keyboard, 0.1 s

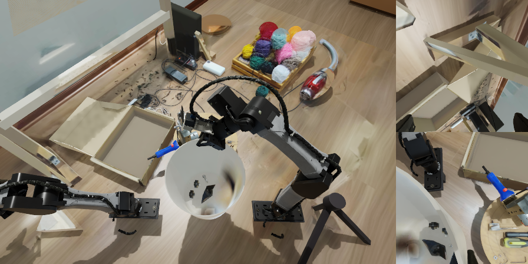R 1 618 322, -63 78 -3, 8 10 99, 8. L -704 784 205, -8 78 61, -61 -53 59, 93. Camera 1076, -1 86 51, 100 1 0

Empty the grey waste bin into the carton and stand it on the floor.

R> x8
